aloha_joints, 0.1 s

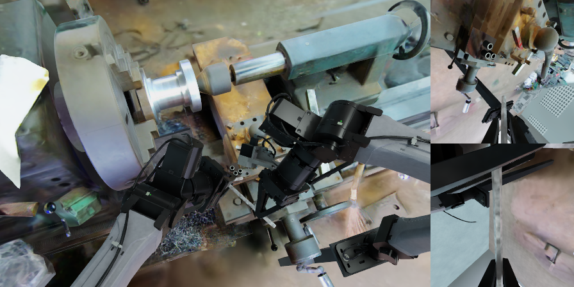R joints 41 87 75 -68 -43 29, 144 -30 322, -36 61 -71, 12 -72 -68, 8. L joints -41 84 57 -25 28 -81, 237 7 277, 12 -71 -70, 46 -58 67, 14. Camera 67 93 893, 39 -12 -91, -30 -95 0
[-0.713, 1.459, 1.001, -0.431, 0.487, -1.421, 0.15, 0.708, 1.510, 1.301, -1.180, -0.751, 0.511, 0.09]

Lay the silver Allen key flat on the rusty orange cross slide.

[-0.713, 1.459, 1.001, -0.431, 0.487, -1.421, 0.38, 0.706, 1.514, 1.305, -1.180, -0.754, 0.509, 0.00]
